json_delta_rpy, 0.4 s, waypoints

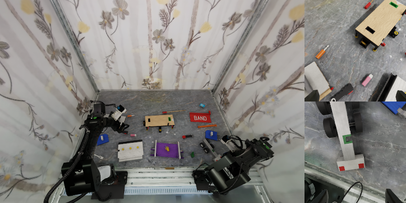R 94 -407 103, 22 13 -97, 40 -91 -3, 69. L 295 241 178, 44 -56 -71, -73 -68 8, 94. Camera -127 63 893, 64 -2 -77, -1 -100 1

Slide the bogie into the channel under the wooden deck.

{"right": {"position": {"x": -1.9, "y": 10.0, "z": -40.0}, "rotation": {"roll": -0.5, "pitch": -2.3, "yaw": 8.7}, "grip": 0.71}, "left": {"position": {"x": 9.7, "y": -24.1, "z": 0.0}, "rotation": {"roll": -4.3, "pitch": -10.1, "yaw": -11.8}}}
